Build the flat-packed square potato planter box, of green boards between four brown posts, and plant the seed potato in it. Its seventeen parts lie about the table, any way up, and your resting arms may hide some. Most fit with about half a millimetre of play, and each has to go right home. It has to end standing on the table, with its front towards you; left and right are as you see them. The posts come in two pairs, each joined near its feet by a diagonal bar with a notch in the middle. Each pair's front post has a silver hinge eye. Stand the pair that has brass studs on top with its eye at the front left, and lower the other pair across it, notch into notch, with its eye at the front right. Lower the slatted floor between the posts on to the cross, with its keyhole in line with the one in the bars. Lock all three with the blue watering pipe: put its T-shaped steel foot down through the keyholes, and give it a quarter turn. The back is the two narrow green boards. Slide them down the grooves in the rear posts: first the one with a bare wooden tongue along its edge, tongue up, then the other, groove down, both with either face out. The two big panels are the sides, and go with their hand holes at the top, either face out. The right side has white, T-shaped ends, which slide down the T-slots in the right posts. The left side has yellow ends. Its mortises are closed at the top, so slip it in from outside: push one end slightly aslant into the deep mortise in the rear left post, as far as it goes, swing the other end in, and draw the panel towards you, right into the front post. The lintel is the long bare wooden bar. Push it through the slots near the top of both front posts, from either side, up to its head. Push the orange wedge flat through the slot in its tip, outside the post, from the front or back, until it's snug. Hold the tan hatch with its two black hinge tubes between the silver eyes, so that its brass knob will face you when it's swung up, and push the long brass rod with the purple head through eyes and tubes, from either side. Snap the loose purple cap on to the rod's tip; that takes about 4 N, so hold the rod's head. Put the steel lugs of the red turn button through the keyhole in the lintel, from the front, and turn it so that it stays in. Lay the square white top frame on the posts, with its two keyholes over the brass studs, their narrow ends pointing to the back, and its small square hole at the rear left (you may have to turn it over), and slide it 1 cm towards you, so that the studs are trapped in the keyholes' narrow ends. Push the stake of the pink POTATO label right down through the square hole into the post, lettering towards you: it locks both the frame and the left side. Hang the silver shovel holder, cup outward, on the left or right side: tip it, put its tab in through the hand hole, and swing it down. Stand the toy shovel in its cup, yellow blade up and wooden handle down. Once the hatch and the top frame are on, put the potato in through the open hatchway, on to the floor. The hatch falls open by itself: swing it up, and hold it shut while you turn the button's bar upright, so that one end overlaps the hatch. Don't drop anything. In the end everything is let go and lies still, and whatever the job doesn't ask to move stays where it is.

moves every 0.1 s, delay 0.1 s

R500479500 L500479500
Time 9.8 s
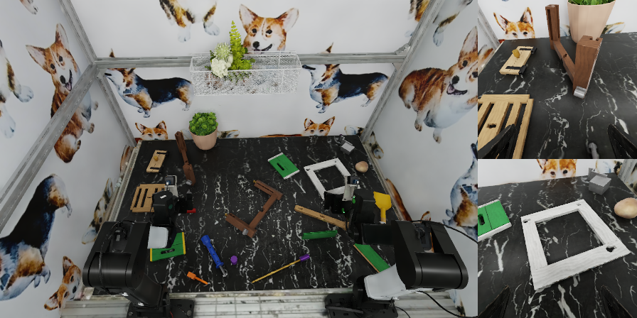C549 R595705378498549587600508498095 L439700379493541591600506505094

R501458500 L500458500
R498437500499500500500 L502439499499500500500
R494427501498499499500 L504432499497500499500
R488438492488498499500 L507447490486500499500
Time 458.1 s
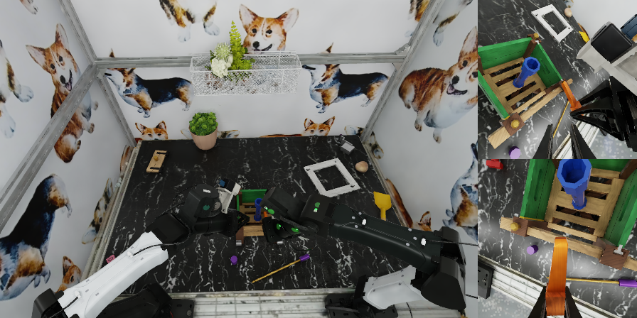C549 R523681326467592522592526528015 L506667332574557537567447448018

R542534470488504481490 L511521498521484502500
R541532471489504481490 L509519499520484501500
R542531472488504481490 L510520495520484501500
R543531472488504480490 L510519495522483500500
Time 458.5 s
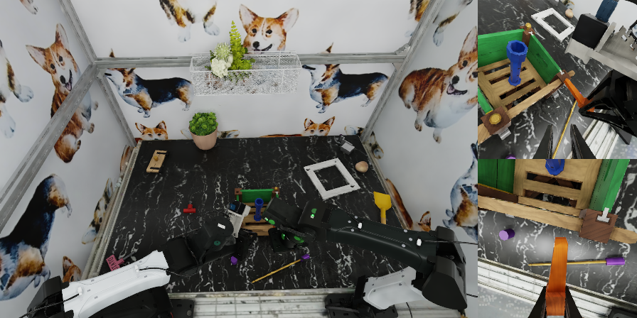C549 R530689320481597513596516524015 L511676325569553549571460442018

R540529474489504481490 L508517497520484500500
R533523488491503485490 L508521494520484500500
R525517503493502488490 L507519494521483499500
R520513510494502490490 L505517494519483498500
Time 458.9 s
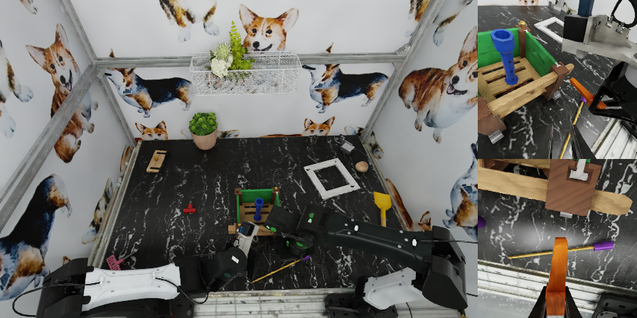C549 R537694316491599507598508520015 L516684319564546562576475440018

R518512506495500491490 L506517490520484498500
R513507498496498493490 L505513492520484497500
R511504494497498494490 L503513491519485497500
R511504494497498494490 L498507496514488496500
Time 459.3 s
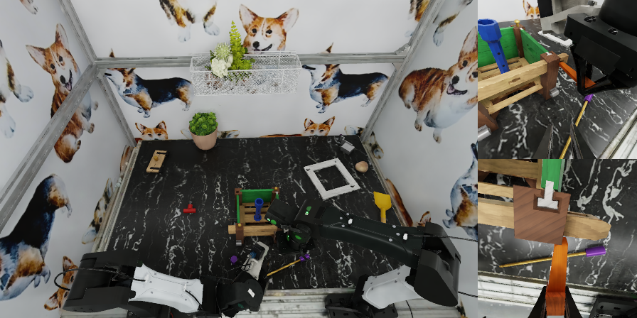C549 R539696320494600505598505517015 L522692312558536573581488442018

R511504494497498494490 L495503498513488496500
R511504494497499494490 L495503498512489497500
R510504495497499495490 L495508495511491500500
R508503496498499496490 L497508494510493500500
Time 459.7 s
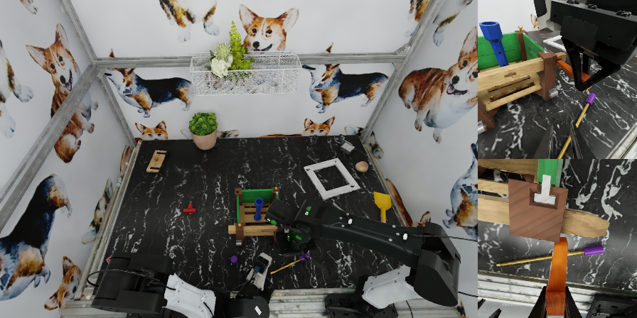C549 R540696319496600504598503518015 L523695310553527580584493446018

R505502498499500497490 L497503496509493499500
R503502499 L498502497508493499500
R502501500 L498502496507494499500
L497504496507494500500
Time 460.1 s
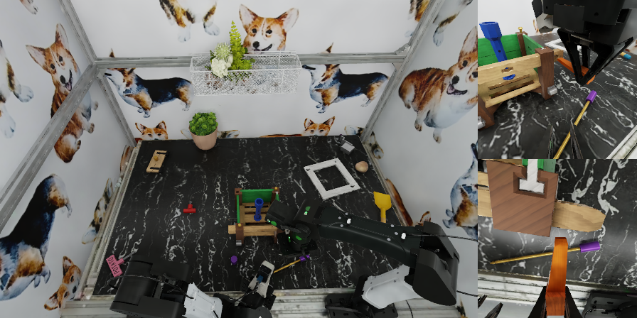C549 R541696318499600503598501519015 L525697308551523583586497448018

L496506496507494501500
L495505497506495501500
L494503499505496500500
L493502500504496500500
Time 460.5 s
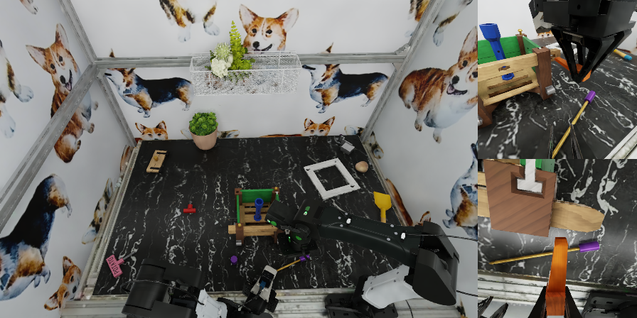C549 R542696318499600503598500519015 L526699306549519585586499450018

L492503500503496501500
L492504500503496502500
L492505500503497502500
L493505500502497502500
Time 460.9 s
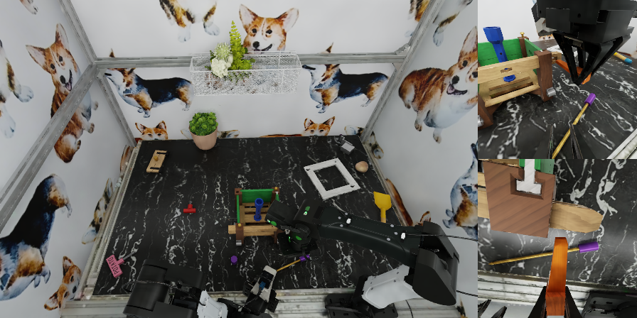C549 R542696318499600503598500519015 L525698306548518586587499451018

L495504501
L496502501
L497502501
L498503500
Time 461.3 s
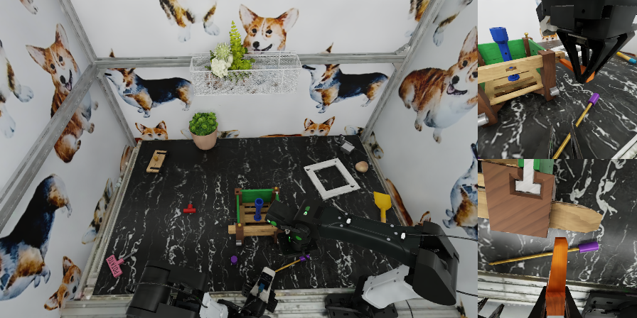C549 R542696318499600503598500519015 L524698306546516587588500453018

L498503500
L499502500
L499502500
hold
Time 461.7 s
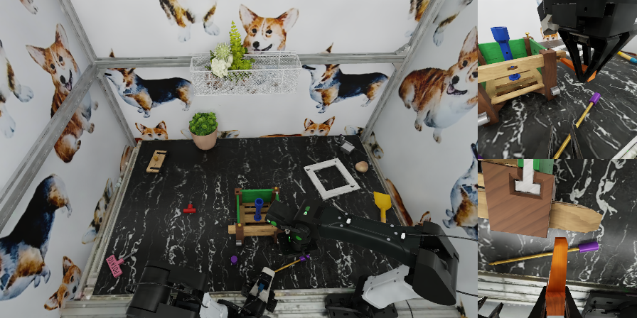C549 R542696318499600503598500519015 L524699307546517587588500453018

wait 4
R499501503
R498501506
R498501507501500501490
R498501506
R498501505
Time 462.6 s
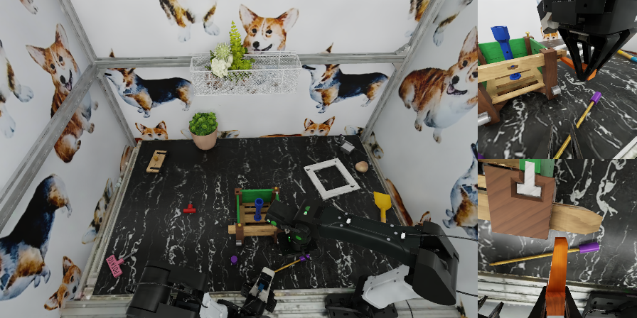C549 R541697319499600503598501518015 L524699307546517587588501453018

R499501504
R499501503
R499501503
R499501502
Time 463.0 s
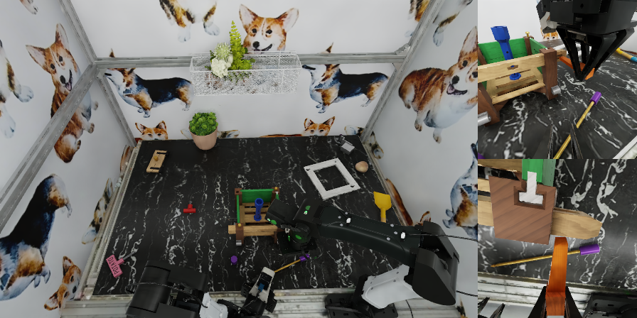C549 R541697319498600504598501518015 L524699307546517587588501453018

hold
hold
hold
hold
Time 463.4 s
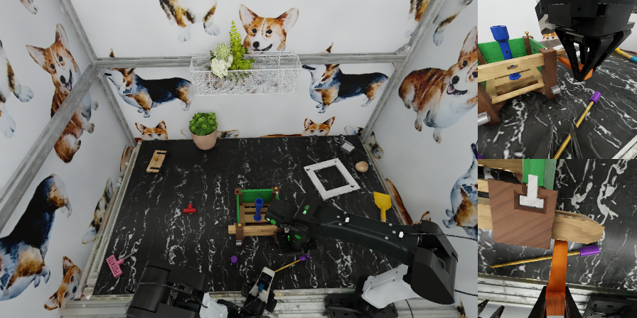C549 R541697320499600504598501519016 L524699306546517587588501453018

R500498501
R500498502
R500498502
R500498501
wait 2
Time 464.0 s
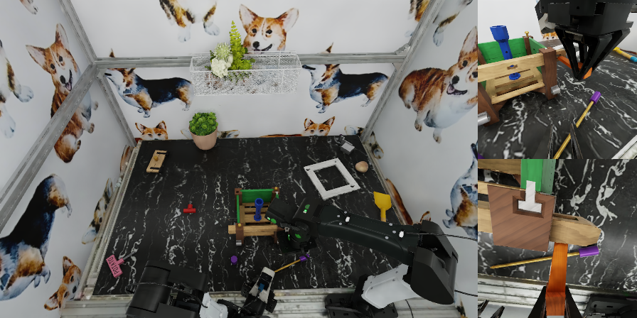C549 R541697320498600504598501519016 L524699306546517587588501453018

R499498502
R500499504
R500499506
R501500506
R501500504
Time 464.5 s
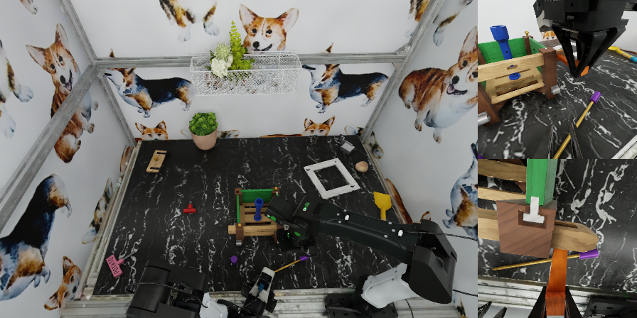C549 R541696322498600504598501518016 L524699306546517587588501453018

hold
hold
hold
hold
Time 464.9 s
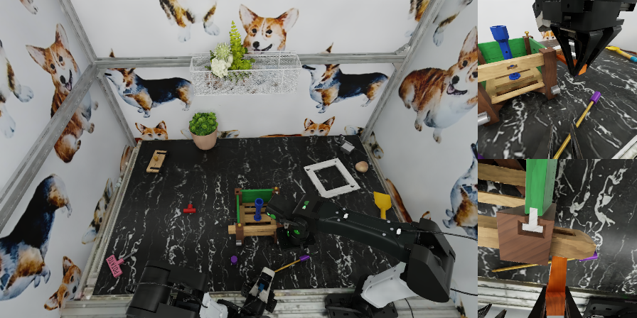C549 R541696323498600504598501519016 L524699306546517587588501453018

R500500503
R500500506
R500500508
R500500508
R499500508
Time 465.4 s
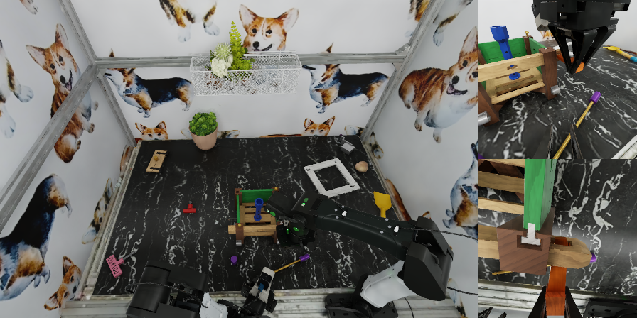C549 R541696325498600504598501518016 L524699306546517587588501453018

R499500508
R499500506
R500500503
hold
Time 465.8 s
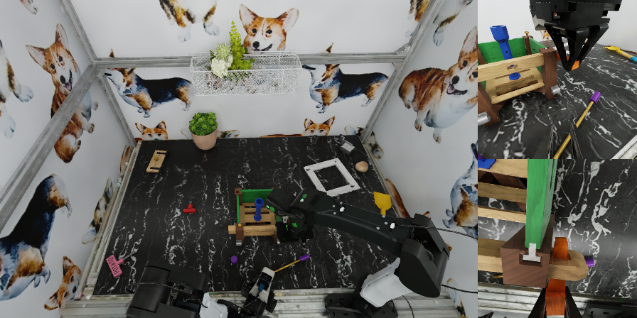C549 R541696327499600504598501519016 L524699306546517587588501453018

hold
hold
R500499501499501499490
R500499502
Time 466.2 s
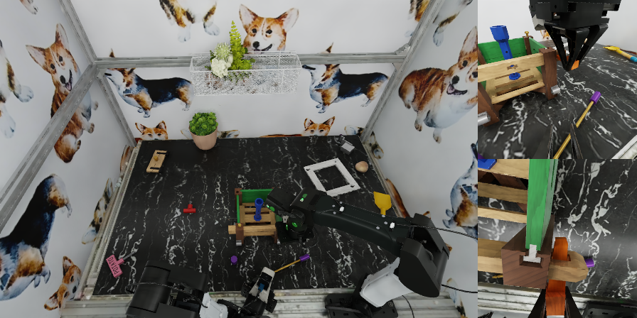C549 R541696327499600504598501519016 L524699306546517587588501453018

R501500503
R501500502
R501501502
R500502503
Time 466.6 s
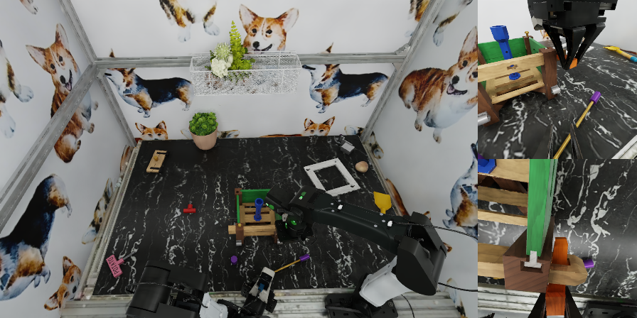C549 R540696328499600503598500519016 L524699306546517587588501453018

R500501503
R499500503
R500500503
R500499503
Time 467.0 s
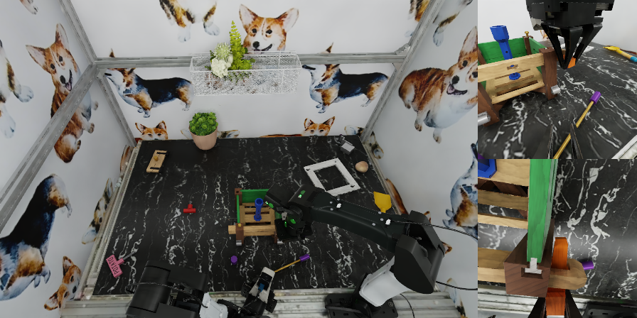C549 R540696329499600503598500518016 L524699306546517587588501453018

R501500503
R502500503
R502501503
R501501504
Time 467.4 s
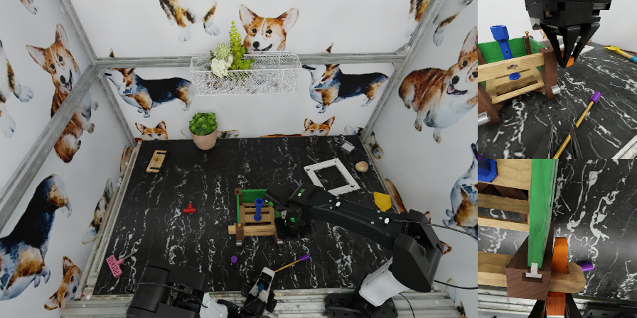C549 R540696330499600503598500518016 L524699306546517587588501453018

R500501504
R500501504
R500500503
R500500503
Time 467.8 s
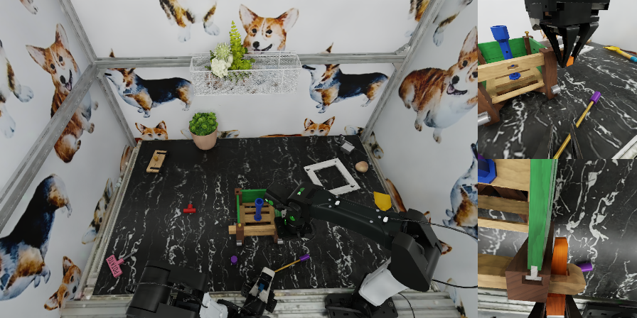C549 R540696331499600502598500518016 L524699306546517587588501453018

R500500502
R500500502
R499500502
R500500502
R499500502
R499500502
R499500502
R499500502
R499500502
R500500502
hold
R500500502501500500514
R499500502501499500511
R499500501501500500509
R500501497
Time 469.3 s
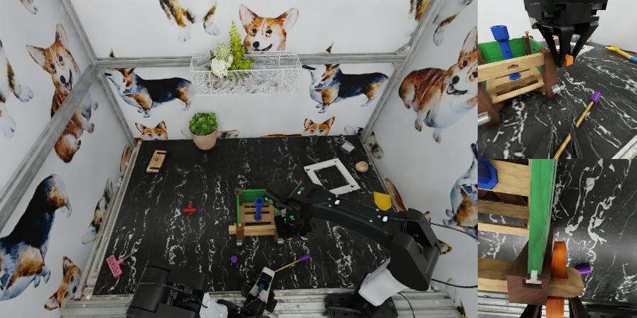C549 R540696332500600504598500518026 L524699306546517587588501453018

R500501497
R500501497
R500501497
R500501498
R500501498
R500501498
R500501498
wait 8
R501494498 L495487505499499500505
R501488498 L490474511499497500505
R501482498 L486463515498496500500
R501482498 L488474514498497502500
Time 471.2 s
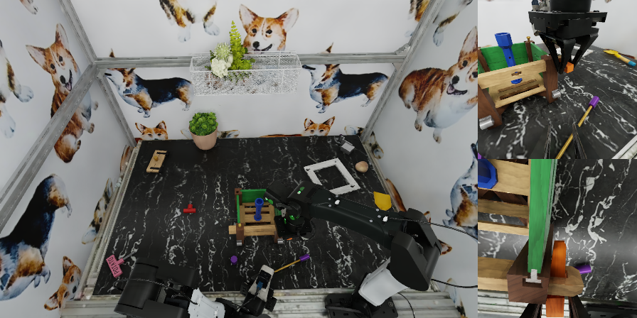C549 R540695332500600504598500518026 L523693307546516587588497453023

R502476497 L482486519497495505500
R504472496 L478492523497494507500
R503465496 L473488529495492505500
R504470495 L479490523496494504500
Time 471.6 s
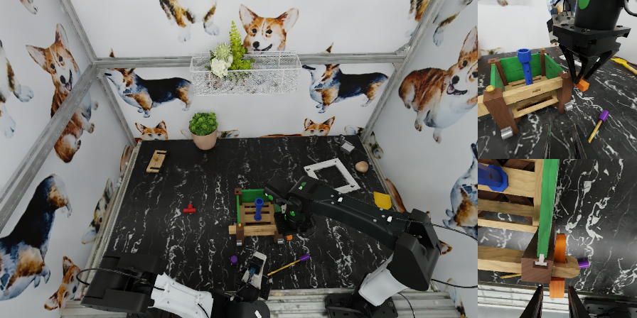C549 R540690333499600504598500518026 L517685313541518589591495459023

R505481494 L478495523495494504505
R507490493 L476499525495494505505
R505492494 L471496531494492504500
R503492496 L477496524495494503500
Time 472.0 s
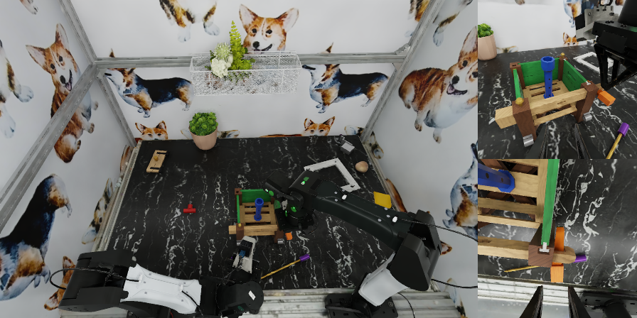C549 R540686332500600504598500518026 L509681322533522592594494467027

R502492496 L476500523494495504500
R502492497 L475503524494495504500
R501493498 L470501530493493503500
R501494498 L477502523494495503500
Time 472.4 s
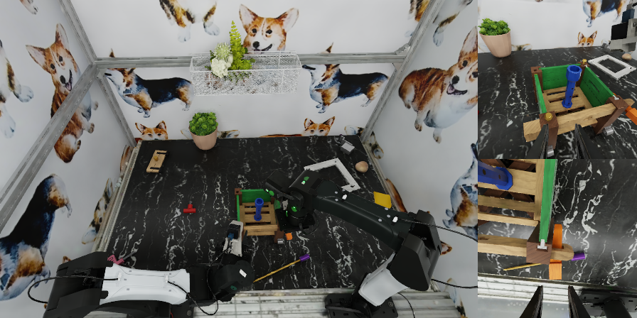C549 R540685332500600503598499518026 L501679331525526593597492476027

R501495498 L478505522494496504500
R500497499 L477506524494496505500
R500498500 L471503530493494503500
L478502522494496503500
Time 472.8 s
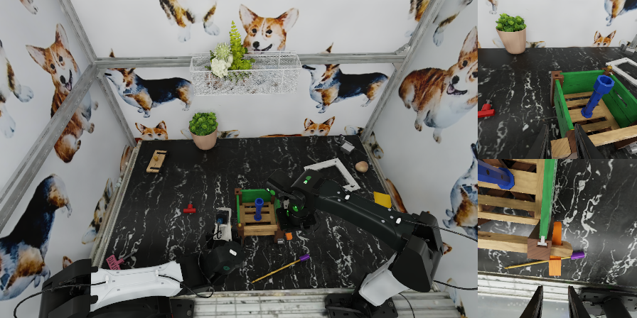C549 R541684331500600503598500518026 L492679340516531594599491486027

L481502521494497502505
L481502524494497502505
L474499531494494501500
L482496525496496500500
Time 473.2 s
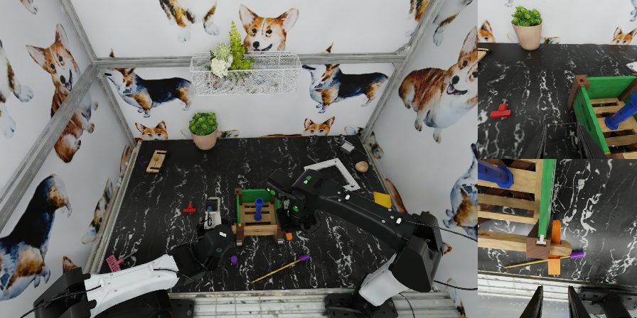C549 R541684331500600503598499518026 L483680348508536593600492495032

L485496524496497500500
L483499527495497500500
L476500533494494500500
L483499526495496500500
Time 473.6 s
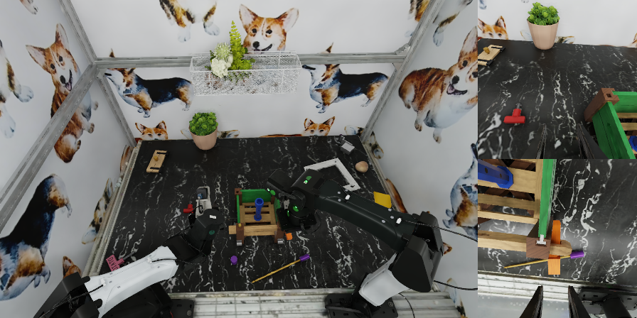C549 R541684331500600503598499518026 L474681356500541591600492504032

L485499526495497500500
L483500528495497500500
L475500534495494500500
L482499526496496500500
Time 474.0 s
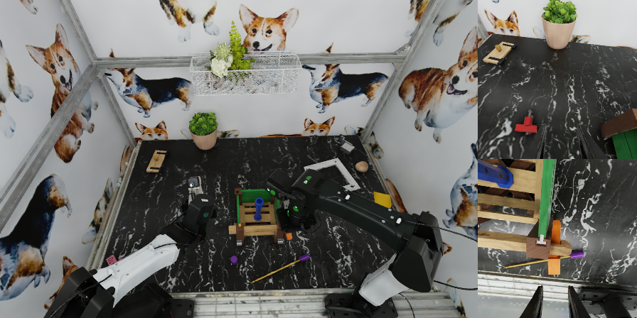C549 R541684331500600503598499518026 L466682365492545589599492513032

L483499526496497499500
L481500529496496499500
L474502535495494499500
L481501528496496499500
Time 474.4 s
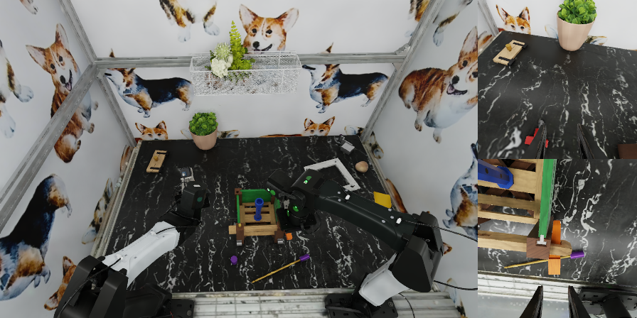C549 R541684331500600503598500518026 L458683373486549586598492521032

L481502527496496499500
L479502529496496499500
L473504534495494500500
L479503527496495500500
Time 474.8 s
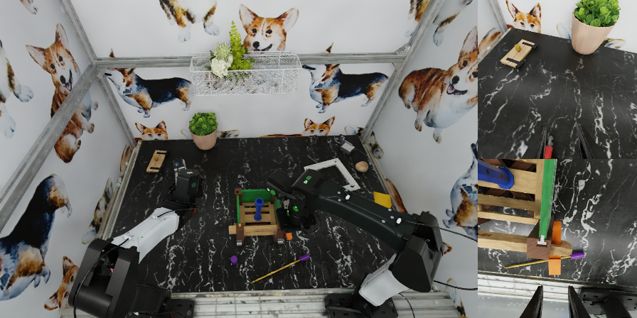C549 R541684331500600503598500518026 L450684382480553582596493528032

L479504526496495500500
L477505528496495500500
L471507534495493500500
L476506527495494500500
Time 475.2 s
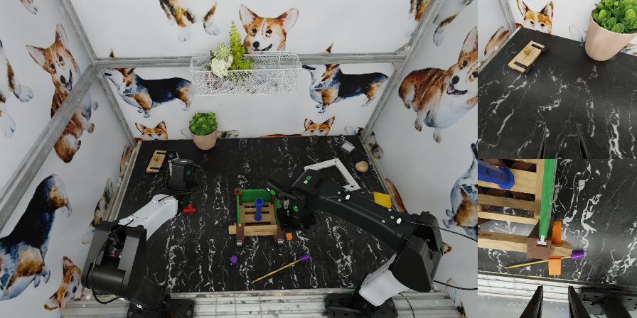C549 R541684331500600503598500518026 L443686390474556578593494535032

L477507526495495499500
L476508527495494499500
L470511532494493499500
L475511525495494499500
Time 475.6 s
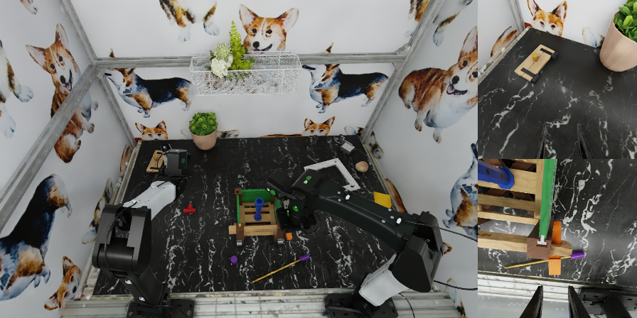C549 R541684331500600503598500518026 L435688399469559574591495542032

L475512523495494499500
L475513525494493499500
L470514531494492499500
L474513524495493499500
